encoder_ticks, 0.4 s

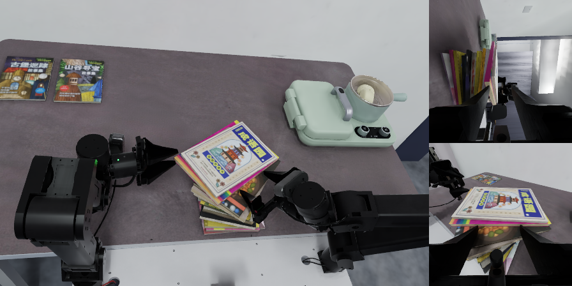R joints 78 43 24 -16 38 22, 155 -86 155, 74 51 -44, 57 -82 1, 87. L joints -6 81 13 68 75 -89, 221 116 173, 17 -98 1, -2 0 100, 45. Camera -251 201 839, 60 -23 -77, -14 -97 18
2935,2532,2325,1868,2482,2298,87,1976,2968,2196,2820,2898,1035,45

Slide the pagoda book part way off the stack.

2940,2531,2327,1871,2505,2306,88,1975,2969,2183,2822,2878,1022,45
